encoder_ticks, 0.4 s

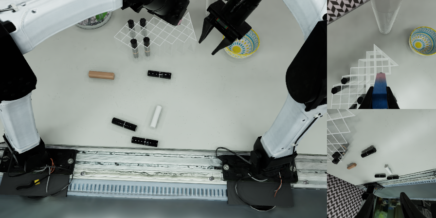R joints 15 103 97 -90 -29 51, 275 -146 182, -21 42 -88, -64 -74 -20, 40. L joints -48 112 105 -46 -9 -9, 369 -58 197, 52 -34 -79, -57 -82 -2, 19. Camera -118 -41 699, 38 1 -92, 4 -100 1
2220,3218,3146,1030,1724,2632,40,1504,3319,3242,1527,1943,1943,19

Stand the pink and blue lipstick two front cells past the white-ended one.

2225,3207,3140,1021,1728,2628,41,1528,3465,3459,1296,1987,1916,5
